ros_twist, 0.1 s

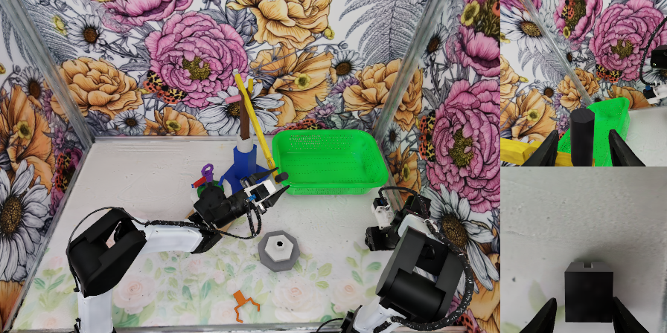R 275 -444 29, 36 3 -93, 6 -100 -1, 53. L 333 -136 263, 46 -86 23, -69 -51 -51, 49. Camera -145 -50 876, 65 -1 -76, -2 -100 0

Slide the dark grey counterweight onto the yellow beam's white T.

right_twist: {linear: {x: 0.000, y: 0.000, z: 0.007}, angular: {x: -0.04, y: 0.47, z: 0.04}}
right_gripper: {position: 0.054}
left_twist: {linear: {x: -0.001, y: 0.004, z: -0.004}, angular: {x: 0.00, y: 0.00, z: 0.00}}
left_gripper: {position: 0.050}
